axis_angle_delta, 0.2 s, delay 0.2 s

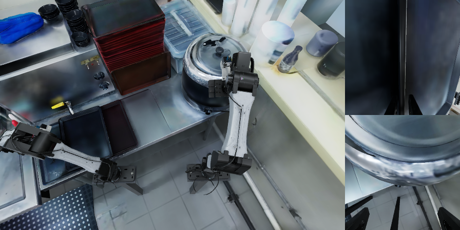R 274 -269 324, 50 1 -87, 3 -100 0, 95. L 158 502 35, 35 -53 -77, 28 -73 63, 17. Camera -188 -48 992, 46 -1 -89, -3 -100 0

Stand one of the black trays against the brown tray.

right position: 0.0 0.0 0.0
left position: 0.6 -0.4 0.4; rotation: 0.72 -0.69 0.01 1.5; gripper: 0.6
